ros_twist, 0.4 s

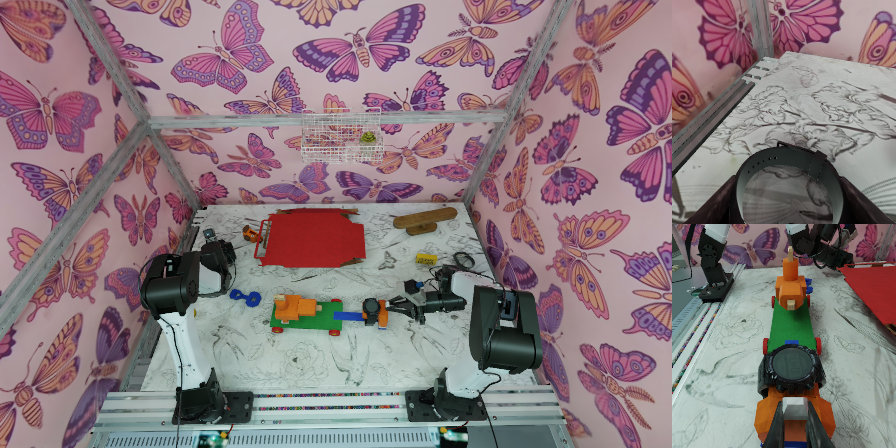R 230 -175 124, 5 95 -31, 100 -6 0, 15. L 503 420 35, 84 39 -38, 40 -91 -6, 69. Camera -107 -27 906, 63 0 -77, -1 -100 -1

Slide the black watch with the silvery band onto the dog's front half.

right_twist: {linear: {x: 0.000, y: 0.000, z: 0.000}, angular: {x: 0.00, y: 0.00, z: 0.00}}
right_gripper: {position: 0.014}
left_twist: {linear: {x: -0.052, y: -0.133, z: 0.157}, angular: {x: 0.19, y: 0.44, z: -0.49}}
left_gripper: {position: 0.029}
